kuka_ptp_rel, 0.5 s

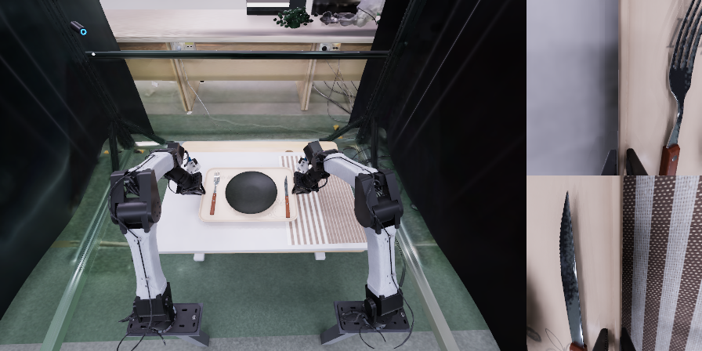R joints 16 127 99 -49 -22 19, 439 -116 40, 9 42 -90, 0 -91 -42, 10. L joints 3 125 96 -55 25 0, 438 260 38, 10 -42 -90, 0 -90 43, 9. Camera -129 33 825, 64 -2 -77, -1 -100 1

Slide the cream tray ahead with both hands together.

R: PTP_REL {A1 0.00, A2 -0.07, A3 -0.18, A4 0.10, A5 0.00, A6 -0.16}
R: GRIP(0.0)
L: PTP_REL {A1 0.08, A2 0.08, A3 0.05, A4 -0.07, A5 0.01, A6 0.09}
L: GRIP(0.0)
